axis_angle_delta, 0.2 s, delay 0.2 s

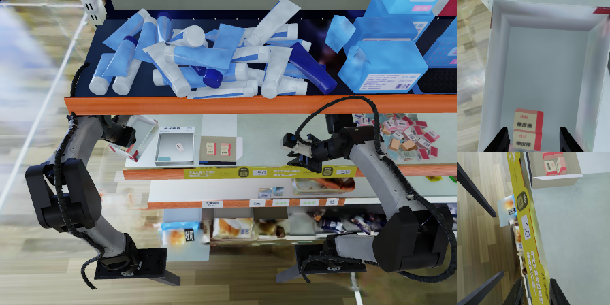R 268 -190 109, 20 60 -78, 98 -20 9, 27. L 388 351 56, 36 -6 -93, -31 -95 -6, 47. Camera -111 25 824, 49 -3 -87, -3 -100 1

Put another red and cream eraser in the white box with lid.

right position: 0.0 0.0 0.0; rotation: 0.95 0.05 0.31 0.1; gripper: 2.7
left position: 0.6 0.5 -1.0; rotation: 0.04 0.83 -0.56 4.8; gripper: 4.8
